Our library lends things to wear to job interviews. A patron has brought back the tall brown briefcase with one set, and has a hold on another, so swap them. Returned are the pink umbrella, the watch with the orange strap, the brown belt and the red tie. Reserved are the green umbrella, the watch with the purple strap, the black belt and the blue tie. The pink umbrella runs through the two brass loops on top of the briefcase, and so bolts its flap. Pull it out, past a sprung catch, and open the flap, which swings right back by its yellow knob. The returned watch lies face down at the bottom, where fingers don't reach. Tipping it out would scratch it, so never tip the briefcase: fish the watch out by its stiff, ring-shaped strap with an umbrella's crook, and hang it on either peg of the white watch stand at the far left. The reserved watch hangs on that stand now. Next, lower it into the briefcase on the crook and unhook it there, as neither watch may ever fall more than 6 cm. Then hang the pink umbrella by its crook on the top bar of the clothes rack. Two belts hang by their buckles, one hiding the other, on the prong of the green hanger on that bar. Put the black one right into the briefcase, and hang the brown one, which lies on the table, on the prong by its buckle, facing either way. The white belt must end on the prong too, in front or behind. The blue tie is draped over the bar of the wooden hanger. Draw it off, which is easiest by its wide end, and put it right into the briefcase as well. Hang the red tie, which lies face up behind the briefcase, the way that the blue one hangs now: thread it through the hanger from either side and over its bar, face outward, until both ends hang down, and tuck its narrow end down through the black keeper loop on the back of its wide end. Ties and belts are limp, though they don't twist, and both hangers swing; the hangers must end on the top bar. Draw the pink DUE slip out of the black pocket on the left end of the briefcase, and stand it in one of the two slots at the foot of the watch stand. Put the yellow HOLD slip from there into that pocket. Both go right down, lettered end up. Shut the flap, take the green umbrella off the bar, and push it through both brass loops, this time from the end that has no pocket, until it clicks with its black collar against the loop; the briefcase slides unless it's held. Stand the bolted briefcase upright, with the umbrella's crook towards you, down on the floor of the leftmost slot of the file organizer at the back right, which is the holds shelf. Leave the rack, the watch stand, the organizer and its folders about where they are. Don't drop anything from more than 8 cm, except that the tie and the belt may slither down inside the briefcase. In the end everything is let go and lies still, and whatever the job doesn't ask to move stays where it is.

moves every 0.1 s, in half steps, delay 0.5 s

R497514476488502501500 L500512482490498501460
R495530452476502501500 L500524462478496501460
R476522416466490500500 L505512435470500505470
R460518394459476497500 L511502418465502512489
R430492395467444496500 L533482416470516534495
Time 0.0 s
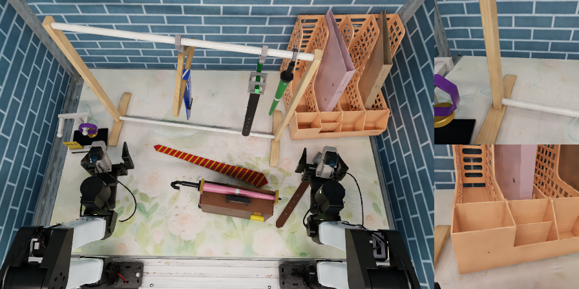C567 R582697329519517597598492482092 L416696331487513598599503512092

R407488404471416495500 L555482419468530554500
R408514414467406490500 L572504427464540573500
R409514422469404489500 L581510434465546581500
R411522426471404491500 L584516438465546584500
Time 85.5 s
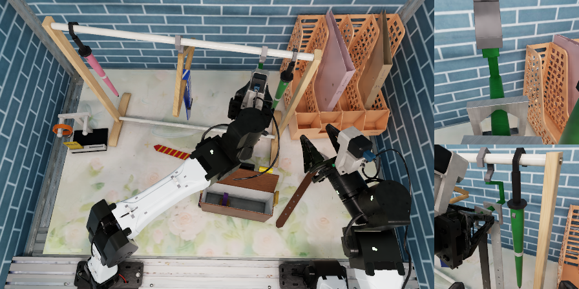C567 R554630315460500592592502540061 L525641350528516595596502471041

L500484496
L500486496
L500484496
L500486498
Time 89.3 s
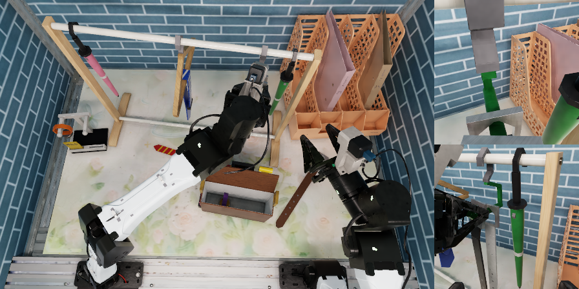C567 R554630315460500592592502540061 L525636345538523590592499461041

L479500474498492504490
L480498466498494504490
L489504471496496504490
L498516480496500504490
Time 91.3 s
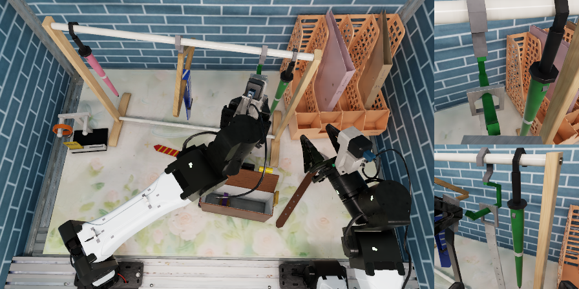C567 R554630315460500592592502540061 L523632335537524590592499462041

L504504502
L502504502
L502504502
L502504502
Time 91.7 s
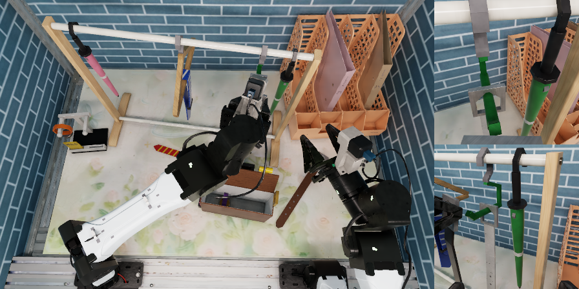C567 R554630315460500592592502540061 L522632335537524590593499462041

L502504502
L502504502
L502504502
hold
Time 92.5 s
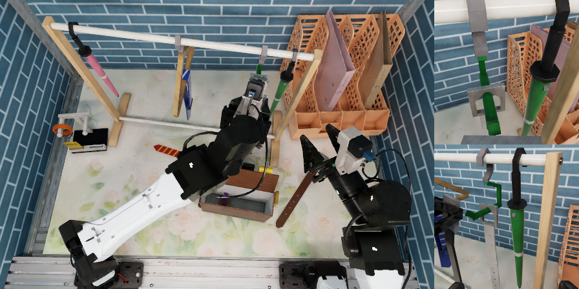C567 R554630315460500592592502540061 L523632335537524590592499462041

hold
hold
hold
hold
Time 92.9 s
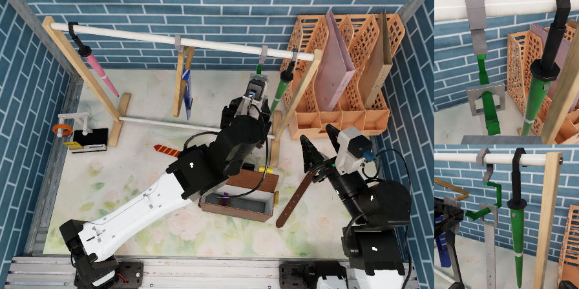C567 R554630315460500592592502540061 L523632335537525590592500462041

hold
hold
hold
hold
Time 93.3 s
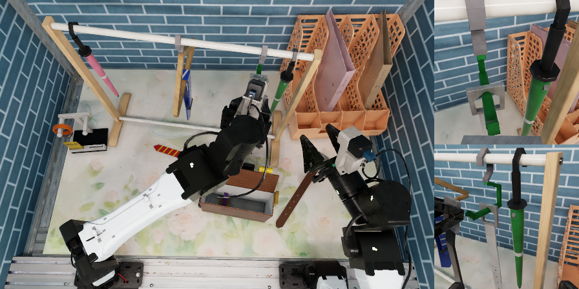C567 R554630315460500592592502540061 L523632335537524590592499462041

hold
hold
hold
hold
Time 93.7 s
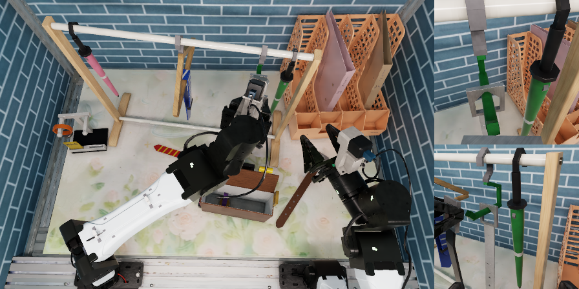C567 R554630315460500592592502540061 L523632335537524590592499462041

hold
hold
hold
hold
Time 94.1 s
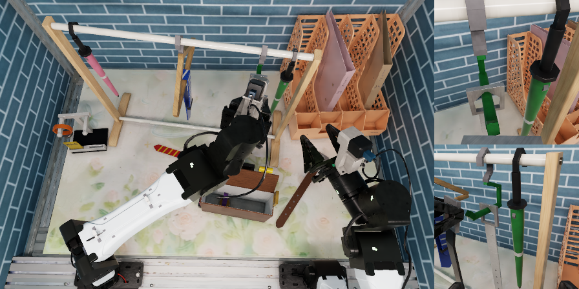C567 R554630315460500592592502540061 L523632335537524590592499462041

hold
hold
hold
hold
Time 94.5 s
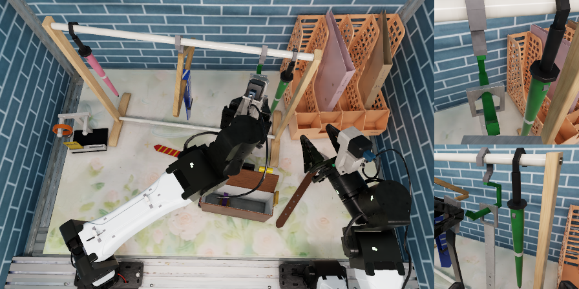C567 R554630315460500592592502540061 L523632335537524590592499462041

hold
hold
hold
hold
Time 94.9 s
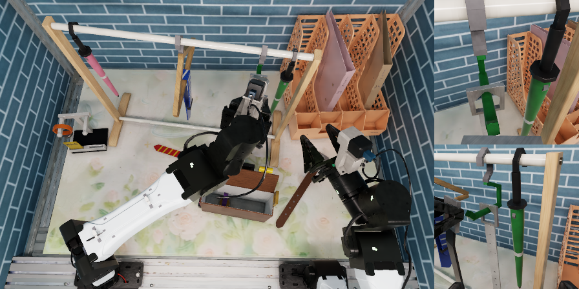C567 R554630315460500592592502540061 L523632335537524590592499462041

hold
hold
hold
hold
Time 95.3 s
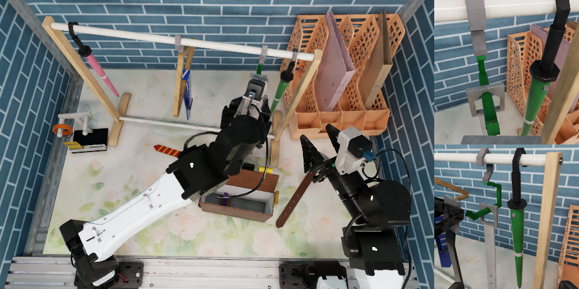C567 R554630315460500592592502540061 L523632335537524590592499462041

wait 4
R521522506484520500500 L508468485513510492490
R542542511468540500500 L515436470529520487490
R554558512452558501500 L507424455533528486490
R565572509444570502500 L493398442537532486490
R565576505442572503500 L476366463529530487490
R565586505440574503500 L466350486519528490490
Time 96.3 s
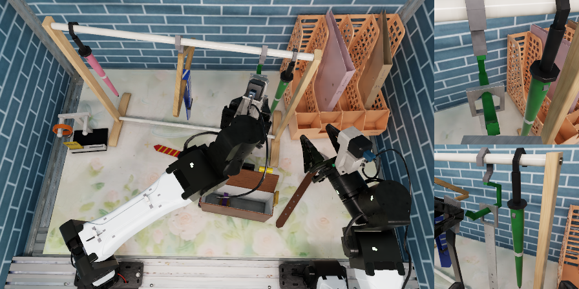C567 R554631315460500592592502540061 L523632335537524590592499462041

R561584501440572503500 L471344495515532490490
R556576496442568503500 L469352495511534491490
R554576494442564503500 L473374457511544491490
R551576488442560505500 L479392420511552493490
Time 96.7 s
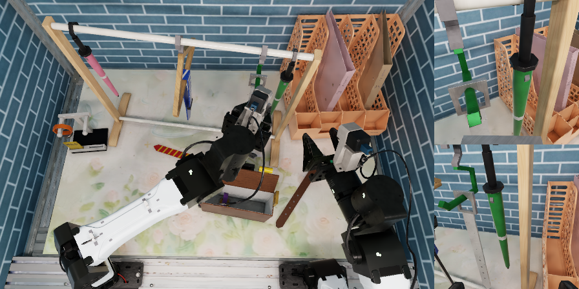C567 R557634316479517596598508520061 L525633331547517587588504452041

R558578493444558504500 L490438394508560497490
R564584497446558504500 L490448378509564495490
R557600506445546512500 L485462371509566495490
R550612512446536520500 L487472371509564495490
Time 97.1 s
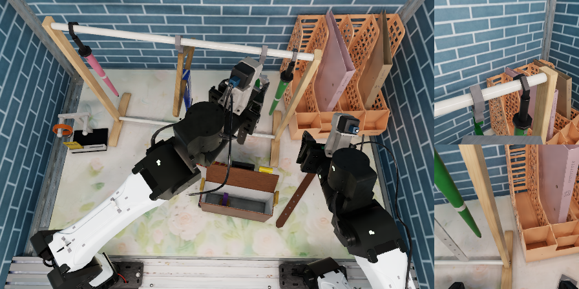C567 R562645320506546589599510488061 L519607331559503581581502441041

R546630517448520524500 L492478374507564495490
R542642519453506526500 L494480374507564495490
R548646515455500527500 L492480378507560495490
R551650510457498527500 L488480381507556495490
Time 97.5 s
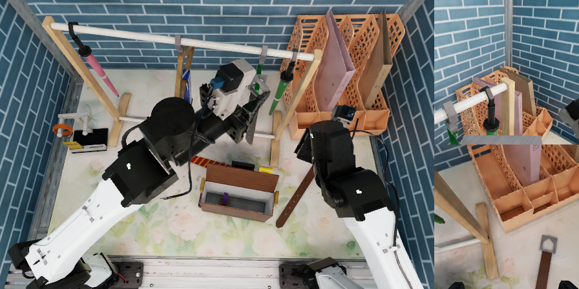C567 R567656323524568569592506462061 L518601319578502563563502422041

R552642516461498527500 L487476403507542495490
R555632522463498526500 L487474423507532493490
R550622514465500524500 L487482455502516496490
R547610507464502522500 L489492477498506498490
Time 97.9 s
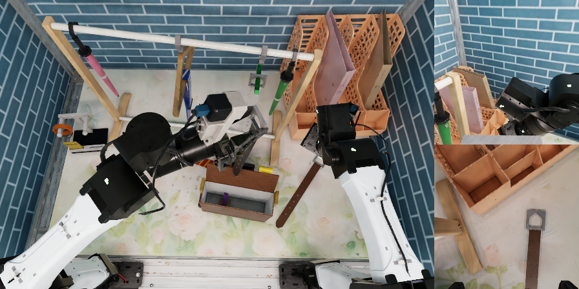C567 R577675328524586546585504447061 L518602303593502537537502407041

R534582500473502513500 L490490485
R525562493481502506500 L488488485
R511536487486500502500 L488488485
R507520487492500501500 L488488485
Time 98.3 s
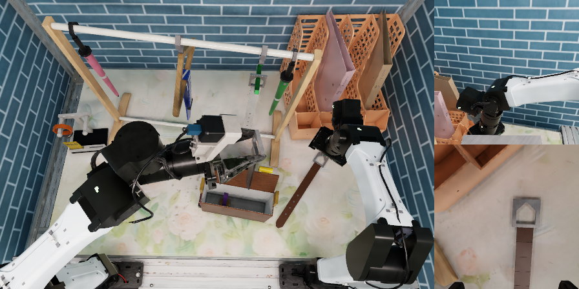C567 R588698331513596524582503443061 L518603293598501520520502402041

R505512487494500501500 L488488485
R505512487494500501500 L488488485
R504512485492500501500 L490488485
R504512485492500501500 L490490487
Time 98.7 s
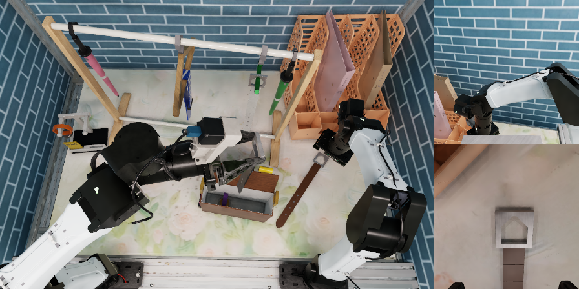C567 R594712333508599512580501441061 L518603292598502519519502402041

R504512485492500501500 L495494491
R502512486492500501500
R501510488494500501500 L502504500
R499506490 L504504502
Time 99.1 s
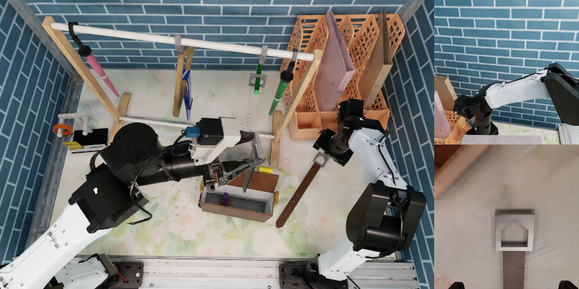C567 R594712333508599512580501441061 L517602291598501519519501402041

R499504492 L504504502
R499504492 L502502502
R499504494 L502502502
R500502496 L502502502
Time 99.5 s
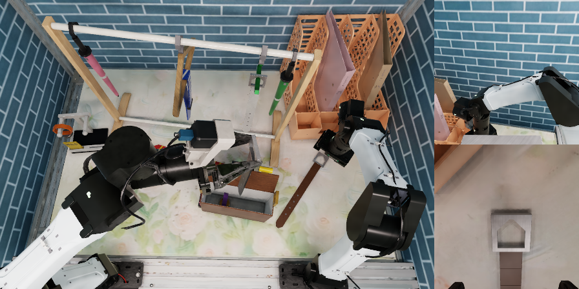C567 R595713333507599511580500440061 L516601290598500518518501402041

hold
hold
hold
R503524508502500500500 L510500503504498496490
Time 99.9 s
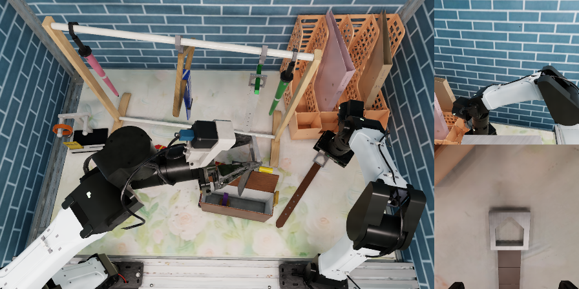C567 R595714332507599509580500441061 L516601290598501518518501402041

R508548513506502497500 L519498504509496489490
R510572515 L539526508507494491490
R512584519506504497500 L554550514505492493490
R513568523506502497500 L560560515505492493490
R511550525508502497500 L560564515505492493490
R509528525508500497500 L550560512505492491490
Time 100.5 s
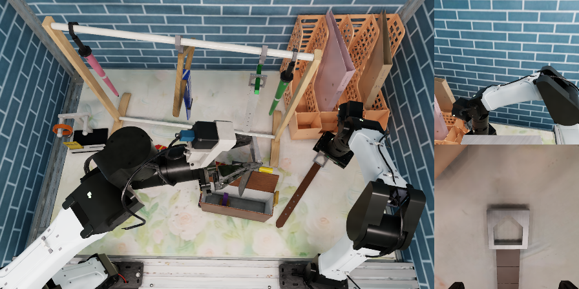C567 R595715331507599509580499441061 L517602289598500517517501402041

R505514524508500497500 L539552508509492489490
R504508520506500497500 L525552507509494487490
R504508520506500497500 L517554508511494487490
R504508520506500497500 L513562511509494487490
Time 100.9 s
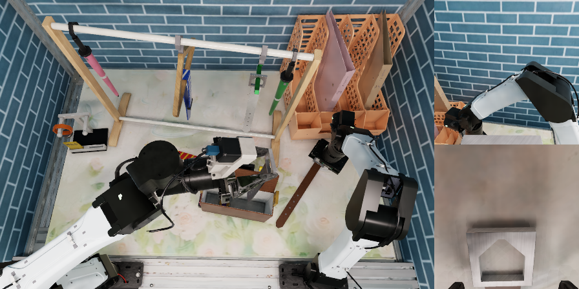C567 R595728330507600506580498440061 L525613288599501516516501401041

R504508520506500497500 L511566509509494487490
R504508520506500497460 L511572507507494489490
R504508520506500499460 L511576507505494491490
R506506515504500498460 L501582508506498499490
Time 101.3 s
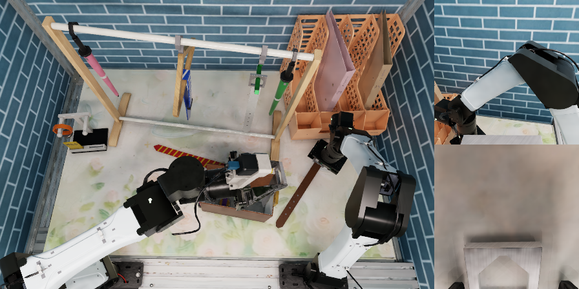C567 R595730331507600506580498440061 L532627287599502516516500401041

R503508510502500498460 L493586511507500505490
R503506510502500498460 L473578509506502513490
R503506510502500498460 L456570505504502522490
R503478508 L443600513498498538490
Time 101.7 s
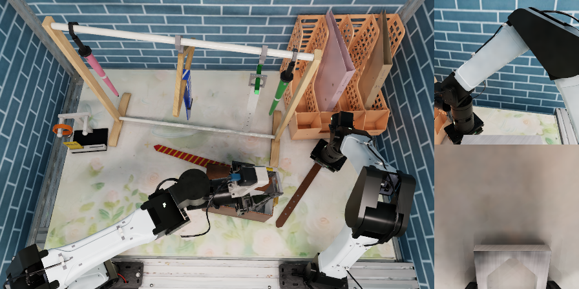C567 R595730332507599508580499440042 L533644287599502516516500401041

R503448506 L437606515497496545490
R503422508505498493490 L445582510497498543490
R501402510511496489490 L451566508499500542490
R498378504526492481490 L460582507496500553490
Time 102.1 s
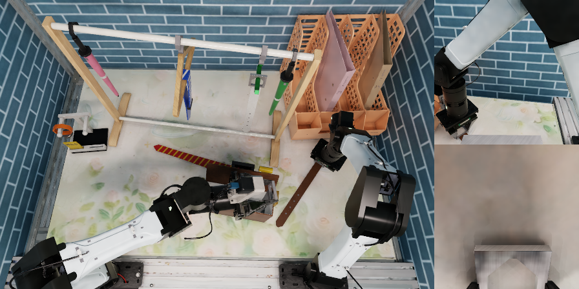C567 R595730332507599508580499440041 L532656286599505514514500401041

R498356500539490473490 L469600508495498563490
R489334489551486468490 L477594507493496565490
R486328483556484463490 L483592508493496565490
R484328480558484463490 L491568509498498551490
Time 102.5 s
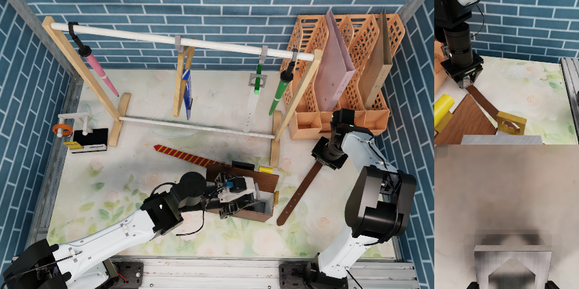C567 R596727333508599507580498440041 L524671288595526515516499401041

R482328482558484465490 L499540508500500534490
R478330484557482467490 L493518505500500520490
R474332487555480470490 L488502501501498510490
R467322494557478473490 L490496501503498506515
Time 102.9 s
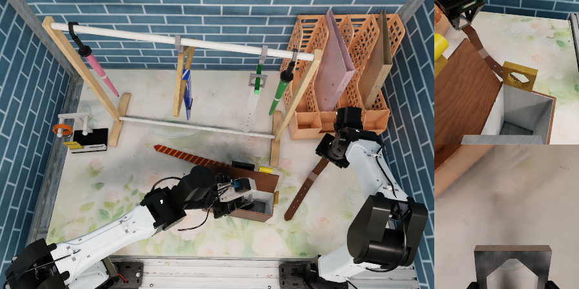C567 R595709331519595524583498444041 L521682289585550514517500401041

R462312498558476477490 L494492503502498502515
R456310503558476481490 L494488503504498502514
R453304507558476483490 L496488502
R446308506557478485490 L486470502502502502500
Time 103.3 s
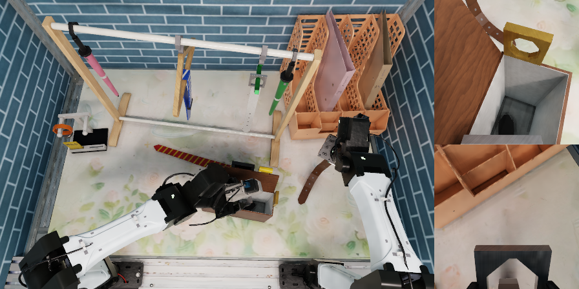C567 R591684327529581551588499452041 L521689289576564513517499401041

R440314503555480490490 L476450499502504502500
R430346504547488493490 L461410496504504498500
R424374505542494497490 L449376496505504493500
R419402497536500500490 L433368498502494486480
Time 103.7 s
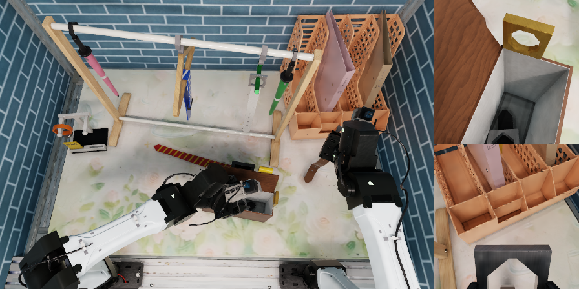C567 R584661327529564571593499463041 L521690289575565512517499401055

R419418493533504504490 L423378497500484482480
R414430488531506509490 L415380514508470467490
R412430486531508511490 L413374534519456452500
R413438482529508511490 L410380544522452445500
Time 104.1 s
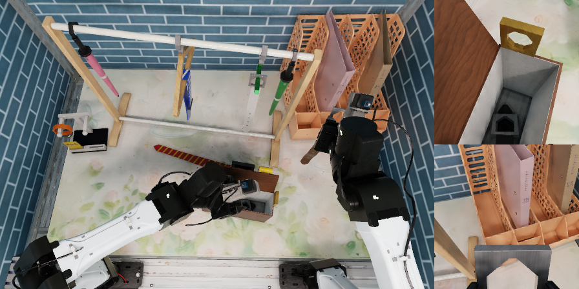C567 R569640328522546586597498476041 L517681288575565513517500401055

R415444481525508509490 L414380554525450441500
R415448479523508509490 L424380575528452442500
R411448482521506512490 L432384592528452446500
R418448489522502514490 L451398620527454455500
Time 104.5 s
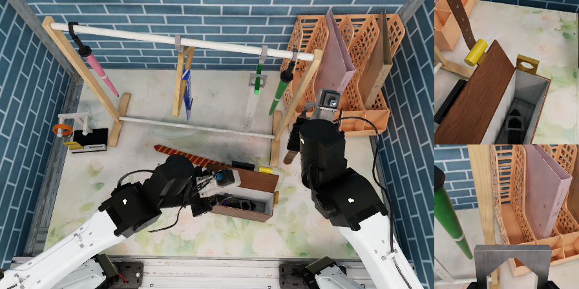C567 R554637328519541589598496481041 L506661289581553524526503404036

R427446498520500518490 L467414637526456461500
R458450523518498516490 L479438631521462469500
R479450543516496516490 L479446617519466474500
R503464542512500513490 L482450571516478480500
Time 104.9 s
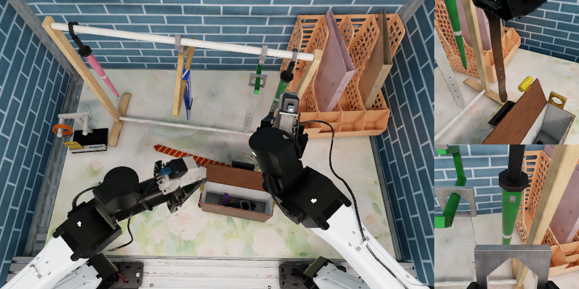C567 R535635327517536592599495484041 L491644296584526548549504413036

R514472537509502509490 L484452536512486485500
R510468519509500511490 L490458515511492489500
R503462506509498511490 L491466511507494493500
R500460498512496513490 L491470511507494493500
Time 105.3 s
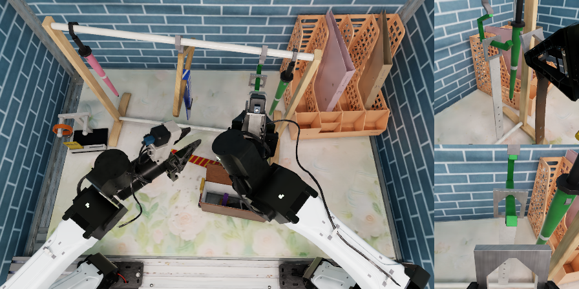C567 R522635329514533593599495486041 L487638315574510566566502425036

R500460496512496513490 L491470511507494493500
R500460496512496513490 L491474511506494495500
R502462496509498511490 L491474511506494495500
R503464494509498509490 L493478509506496495500
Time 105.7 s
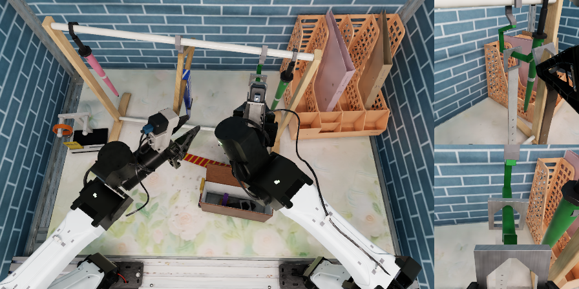C567 R523636335517533593599494484041 L486636321571505570570501429036

R505468493507498509490 L495488509
R505468493507500507490 L499498506
R506476495505500506490 L500502504
R504486498
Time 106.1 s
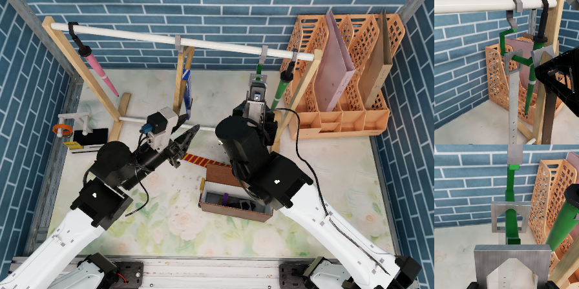C567 R523636335516532593599496485041 L486635321571504571571501429036

hold
R502504500
R500506500
R500504500
